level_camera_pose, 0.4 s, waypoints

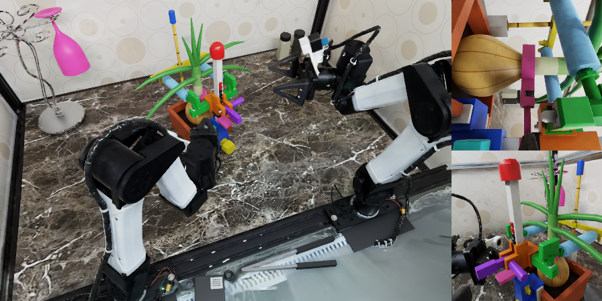R 127 485 620, -100 -4 -3, -3 6 100, 94. L -54 586 563, -1 0 100, 1 -100 0, 0. Camera 730, 0 78 62, 100 0 0
R532621405400496497497506600094 L487647391499500600501400500000

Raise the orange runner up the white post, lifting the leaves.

R532618404400495496496500600094 L487647391500500600500400500000
